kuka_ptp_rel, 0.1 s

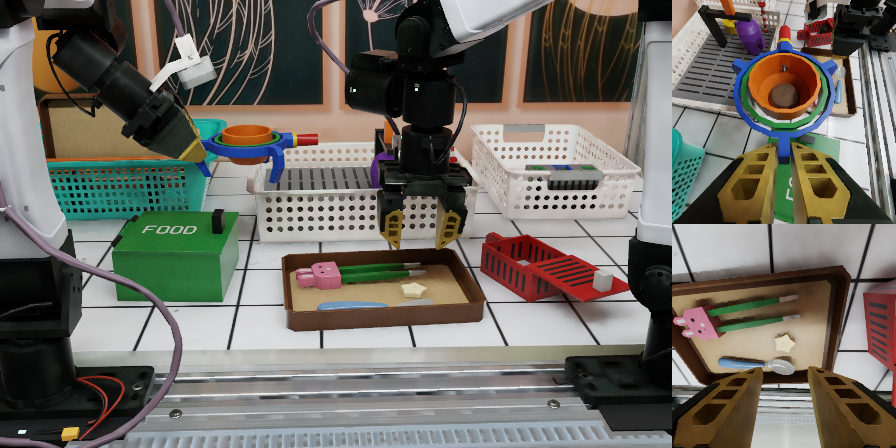R joints 49 96 68 -60 -1 49, 198 -79 76, 0 3 -100, -2 -100 -3, 43. L joints 0 87 66 -60 45 76, 288 189 162, 12 -70 -70, -98 -17 1, 9. Camera -572 51 403, 93 -4 -37, -4 -100 0

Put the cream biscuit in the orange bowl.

R: PTP_REL {A1 0.04, A2 -0.09, A3 -0.16, A4 0.26, A5 0.01, A6 0.01}
R: GRIP(43.8)
L: GRIP(0.0)
